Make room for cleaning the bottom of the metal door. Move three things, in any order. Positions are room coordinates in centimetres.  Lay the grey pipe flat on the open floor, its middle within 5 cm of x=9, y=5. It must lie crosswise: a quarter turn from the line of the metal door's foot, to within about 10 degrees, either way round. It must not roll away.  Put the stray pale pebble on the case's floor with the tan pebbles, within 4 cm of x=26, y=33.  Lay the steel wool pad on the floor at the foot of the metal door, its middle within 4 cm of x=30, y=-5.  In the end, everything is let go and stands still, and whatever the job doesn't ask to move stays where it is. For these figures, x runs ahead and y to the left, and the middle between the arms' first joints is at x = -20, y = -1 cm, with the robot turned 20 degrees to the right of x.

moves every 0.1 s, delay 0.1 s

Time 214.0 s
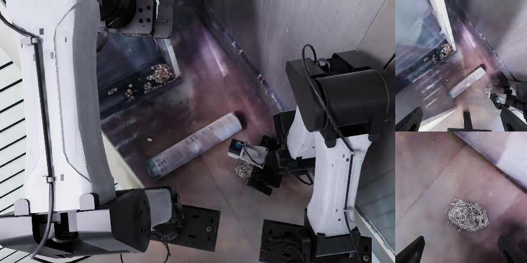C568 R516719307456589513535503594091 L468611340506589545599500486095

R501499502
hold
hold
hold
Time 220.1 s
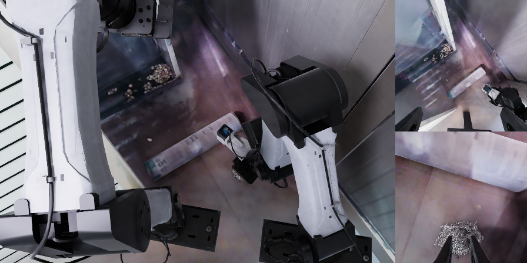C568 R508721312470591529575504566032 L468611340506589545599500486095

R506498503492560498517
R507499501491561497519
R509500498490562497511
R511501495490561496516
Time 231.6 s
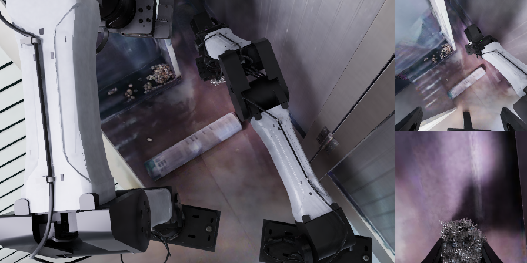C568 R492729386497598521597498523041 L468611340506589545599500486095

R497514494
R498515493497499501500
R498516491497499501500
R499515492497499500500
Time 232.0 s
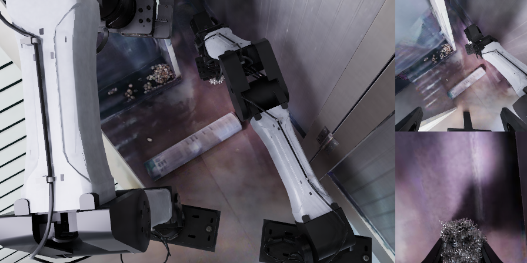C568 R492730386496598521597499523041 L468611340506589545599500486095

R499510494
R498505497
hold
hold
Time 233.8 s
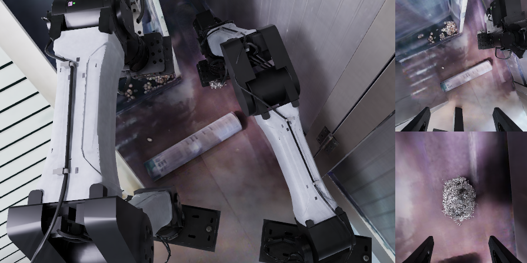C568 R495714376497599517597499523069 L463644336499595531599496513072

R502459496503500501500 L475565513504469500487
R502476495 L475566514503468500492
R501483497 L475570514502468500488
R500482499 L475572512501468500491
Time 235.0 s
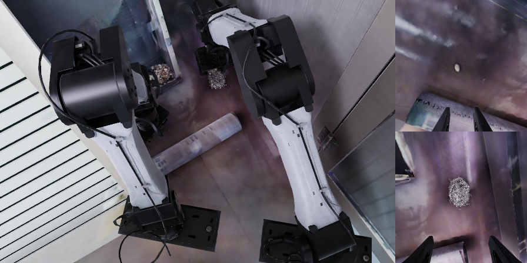C568 R496703375496598519597500523069 L446717333487599507556502583028

R500503499 L487516513504488503500
R500503499 L490506508503492503500
R500503499 L492502502501495503500
R500503499 L494502498499496503500
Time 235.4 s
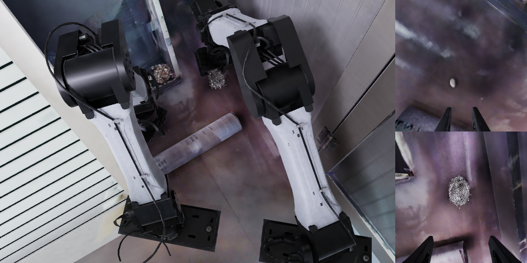C568 R496703375496598519597500523069 L444720338485598511549498587026

R500502499 L495502496498497502500
R500502499 L495503495498498502500
R500502500 L496503494497498501500
R500502500 L497503495
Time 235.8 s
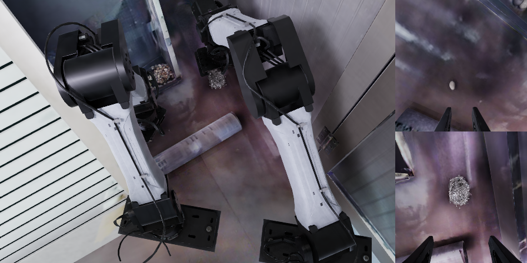C568 R496703375496598519597500523069 L443720338483598511547499588026

R500502500 L499501497
R500502500 L500500498
R500502500 L501500497
R500502500 L501501497
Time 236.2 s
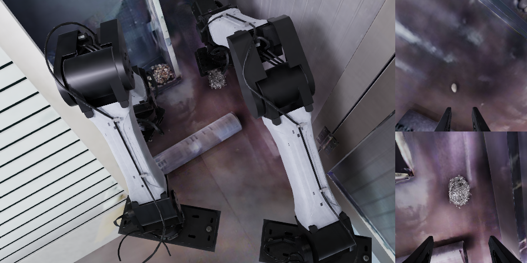C568 R496703375496598519597500523069 L443720337483598510546499589026

L501500498
hold
hold
hold
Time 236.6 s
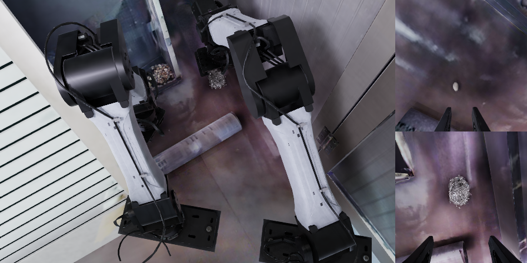C568 R496703375496598519597500523069 L443720337483598509546500589026

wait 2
L498510496
L496521493
L495529492
L495531495
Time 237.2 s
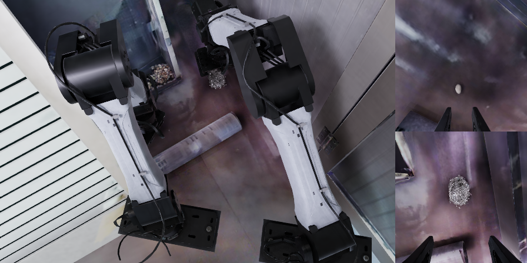C568 R496703375496598519597500523069 L442726334483598506545502589026

L496522502503502501500
L496515508505503501500
L496508512505503501500
L496506511504502501500
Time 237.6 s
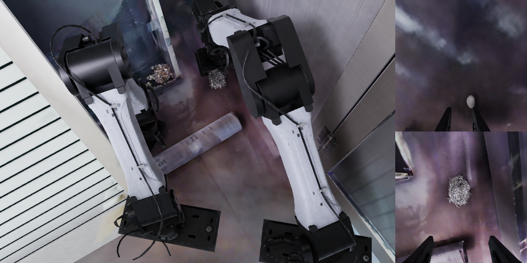C568 R496704375496598519597499523069 L441732332483598506545502589026

L497504509503502501500
L499502506503502500500
L499501503
L499501503
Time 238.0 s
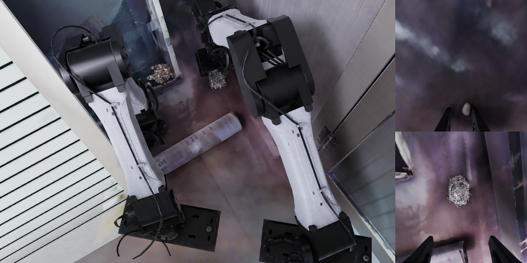C568 R496704375496598519597499523069 L440733334483598508545501589026

L500501502
L501501501
L502501500
L502502499
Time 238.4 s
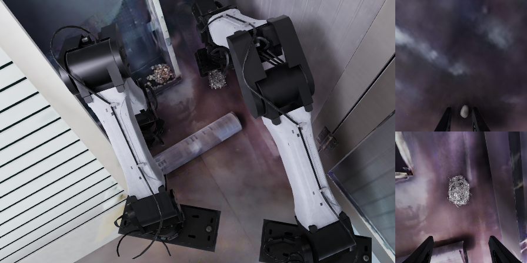C568 R496704375496598519597499523069 L440733335482598509546500589026

L502502498
L501501499
hold
hold
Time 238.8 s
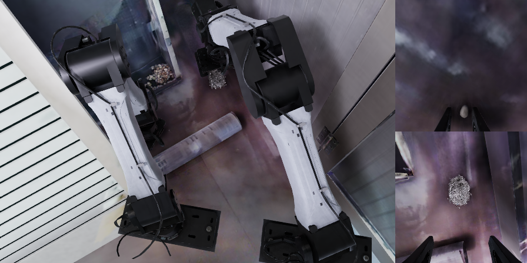C568 R496704375496598519597500523069 L440733335483598510547500588026

hold
L501501499499500500495
L501501499499500500495
L501501500500500500492
L501500500500500499492
L502500500500500499492
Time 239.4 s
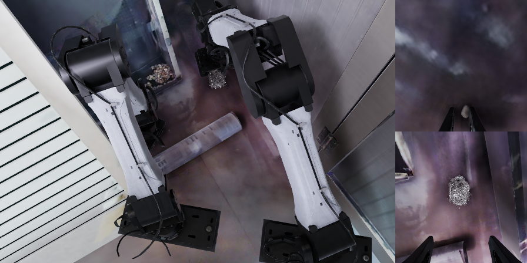C568 R496704375496598519597500523069 L440733334482598509547501588016

L502500501500500499493
L502500502501500499494
L502500503501500499495
L503500503501500499495
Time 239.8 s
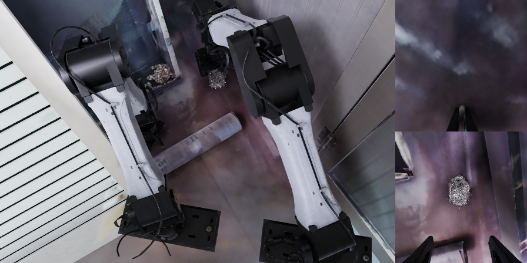C568 R496704375496598519597500523069 L440733334481598507546502589007

L503500504502500499495
L502500504502500499495
L502500503502500499506
L502500503
L502500503
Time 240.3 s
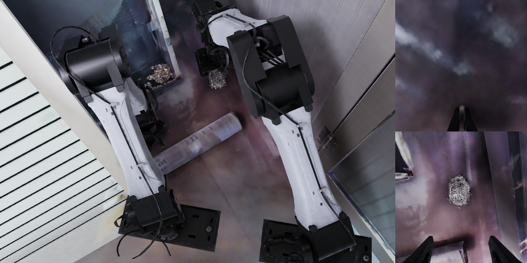C568 R496704375496598519597500523069 L440733334481598508546502589007

L501500503
L501500503
L501500503
L502500503
L502500503
L502500503
L501500503
L501500503
L501500503
L502500503
L502500503
L501494504
L500488506
L499480508
L497473509
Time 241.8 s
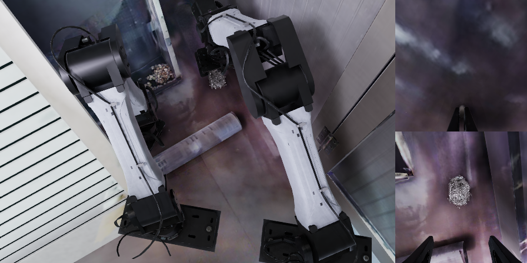C568 R496704375496598519597500523069 L441732334484598509547500588007

L494475508
L494481505
L495489500498499502500
L495491498498499502500
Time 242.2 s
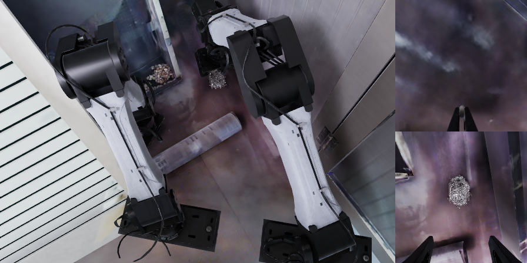C568 R496704375496598519597500523069 L441728337485598511547498588007

L494491501499499503500
L493491502499499503500
L493491503500499503500
L493493503500500503500
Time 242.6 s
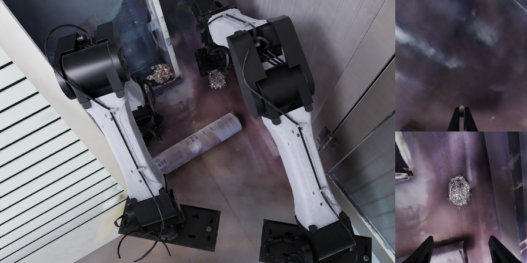C568 R496704375496598519597500523069 L441727337485598510547498588007

L495496500
L497499498
L499501498
hold
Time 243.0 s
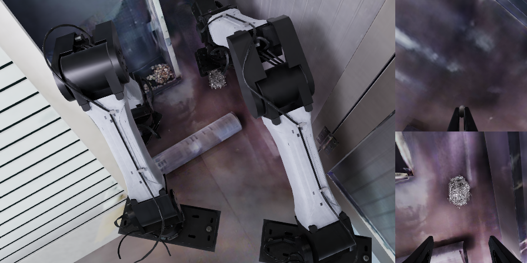C568 R496704375496598519597500523069 L439726337483598509546500589007

hold
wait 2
L491499508503496505500
L482497515505492510500
L465495529510485519500
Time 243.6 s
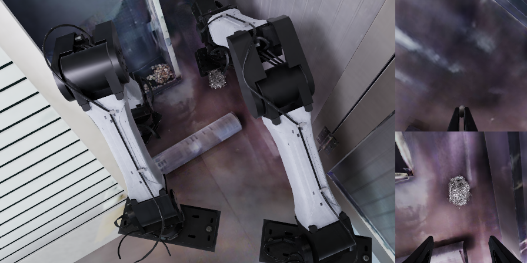C568 R496704375496598519597500523069 L438726337480598509546501589007

L452493541514479526500
L442493547517474531500
L437494546518471534500
L438496542518471534500
